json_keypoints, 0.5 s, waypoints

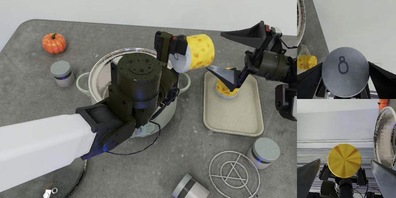R 476 -108 250, 15 98 12, -5 12 -99, 88. L 448 -23 263, 91 -38 -15, 14 -7 99, 74. Camera 73 6 605, 60 6 -80, 9 -100 0
{"right": {"points": [459.0, -226.2, 235.9, 479.3, -115.0, 303.2, 473.7, -101.6, 196.5]}, "left": {"points": [339.1, 23.1, 281.6, 455.0, -26.0, 309.7, 441.8, -19.7, 216.4]}}

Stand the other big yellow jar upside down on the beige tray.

{"right": {"points": [451.7, -181.6, 244.0, 471.0, -69.9, 311.1, 466.4, -57.2, 203.4]}, "left": {"points": [339.1, 23.1, 281.5, 452.1, -24.6, 289.6, 444.6, -21.0, 236.4]}}
